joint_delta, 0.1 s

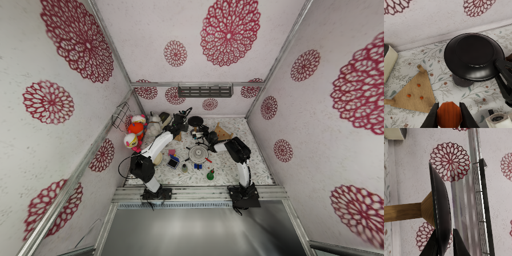R joints 30 125 62 71 1 -89, 493 -12 190, 86 49 16, -14 -8 99, 16. L joints -25 95 85 -28 -8 -5, 443 114 251, 76 -21 -62, -29 -96 -3, 25. Camera -129 58 897, 64 0 -77, -1 -100 -1

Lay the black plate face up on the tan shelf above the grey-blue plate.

R500487507464499498499 L485380359534352359488
